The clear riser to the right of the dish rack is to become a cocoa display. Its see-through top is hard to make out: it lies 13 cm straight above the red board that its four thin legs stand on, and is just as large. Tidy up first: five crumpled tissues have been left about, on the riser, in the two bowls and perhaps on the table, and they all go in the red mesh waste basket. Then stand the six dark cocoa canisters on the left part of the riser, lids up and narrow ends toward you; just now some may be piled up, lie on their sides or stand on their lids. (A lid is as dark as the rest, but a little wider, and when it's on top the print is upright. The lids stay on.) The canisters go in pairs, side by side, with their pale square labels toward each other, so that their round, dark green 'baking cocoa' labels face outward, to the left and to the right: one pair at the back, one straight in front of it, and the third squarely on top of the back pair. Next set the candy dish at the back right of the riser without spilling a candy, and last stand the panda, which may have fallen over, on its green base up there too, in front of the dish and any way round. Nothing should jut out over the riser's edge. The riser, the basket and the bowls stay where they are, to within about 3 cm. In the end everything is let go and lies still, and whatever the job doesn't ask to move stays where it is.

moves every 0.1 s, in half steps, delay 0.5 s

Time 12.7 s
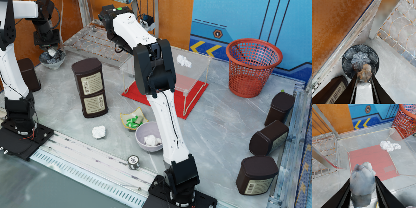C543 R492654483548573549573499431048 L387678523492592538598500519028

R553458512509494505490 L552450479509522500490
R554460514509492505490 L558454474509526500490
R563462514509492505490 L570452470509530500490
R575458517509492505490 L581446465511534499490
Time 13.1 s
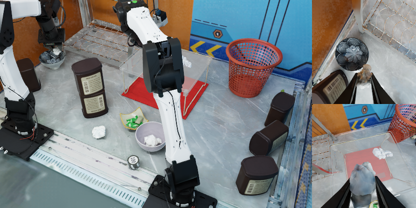C543 R502651483545576547573498432048 L395673518496593537600501508028

R579454517513494503490 L577444467513534498490
R571456518513492503490 L574448468510532497490
R569458517514490502490 L574450466510532497490
R570458519514488502490 L577452467510532497490
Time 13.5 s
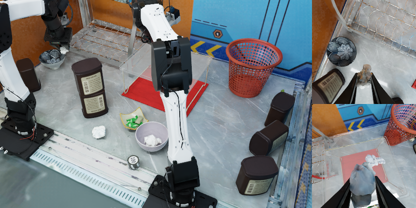C543 R515649483542579545574499433048 L407669513502593538600502491028

R571458518515488499490 L576454465510532497490
R571454523517488498490 L576454465509532496490
R571454523518488496490 L576454465509532496490
R570454524518488496490 L579456466507532496490
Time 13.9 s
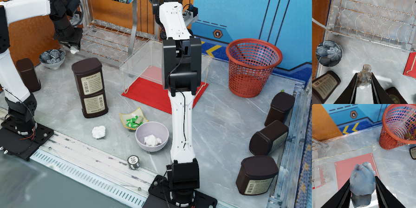C543 R528647484540580544573501432048 L419665508508592539597502475028

R572454525520486495490 L581462465505532497490
R572454525519486493490 L582468467504532500490
R574454528521486492490 L581474465504532500490
R547456528519488493490 L557478474504522498490
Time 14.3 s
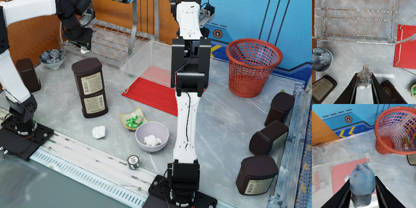C543 R541646485538581545574503433048 L431661503515591539591503458028

R547458533520486490490 L556478477504520498490
R555460535522486489490 L565476477502520499490
R570462539522486487490 L582474476501524497490
R557466534519490489490 L561478479501518497490
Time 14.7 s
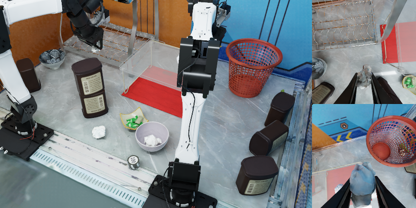C543 R557645485536580548576505435048 L447656496523590537581504441028

R561476537518488487490 L558482483499516498490
R561482543518486487490 L564482484499516498490
R574486546519484484490 L584480485499518498490
R581492547519484484490 L591486486499518498490
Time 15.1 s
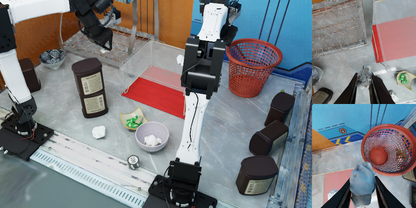C543 R564644486535578552578506438048 L455655493526590534575504434028

R583494546520484481490 L591490491496514497490
R576492550522482480490 L586492498496512497490
R552484548520484481490 L563494496496508497490
R550500551516484483490 L553508499498506496490
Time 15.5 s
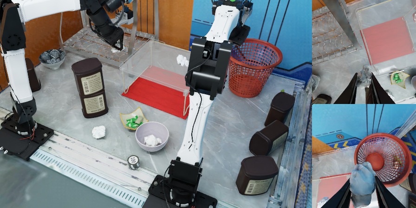C543 R574644487535575556580506441048 L466653491529590531568503427028

R551514553514486484490 L547520499498506496490
R553522554515486486490 L549524505500504496490
R542506544514490487490 L542512504501504493490
R531496545514492488490 L530508501503502492490
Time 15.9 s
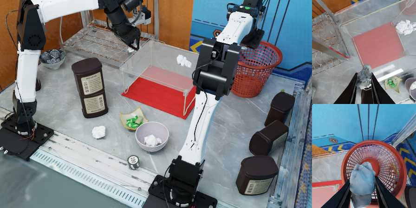C543 R587647488536572559583505444048 L482653492532591528563502422028

R518490547514494488490 L521502501504502489490
R517492548515494490490 L516506501505502491490
R517498543512496492490 L513510498504502494490
R512494539512496492490 L513496498505502491490
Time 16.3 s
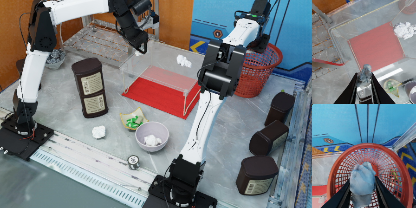C543 R594655492535571561585503448048 L488659492531592525561501421028

R513488536512498492490 L510492497505502491490
R511486532512498492490 L506492495504502494490
R512488534512498492490 L504492494504502494490
R513494536510498493490 L504488494504502494490
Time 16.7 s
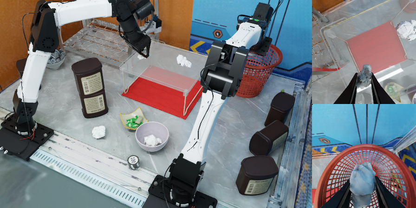C543 R597658494534571562586503449048 L489663493531592524561501420028

R513494536510498493490 L503490492504502494490
R511490532510498493490 L504484494504502494490
R507486528510498493490 L504484494504502494490
R506480526512498492490 L504484494502502495490
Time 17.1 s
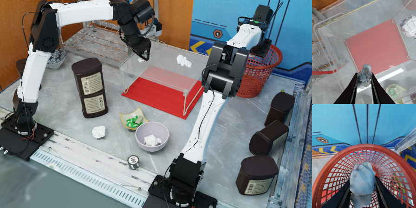C543 R598661496534571562586503449048 L490666493531592524561501420028

R506478526512498492490 L504484494502502495490
R506478526512498492490 L504484494504502494490
R505478524512498492490 L504484494504502494490
R505478524512498492490 L504484494502502495490
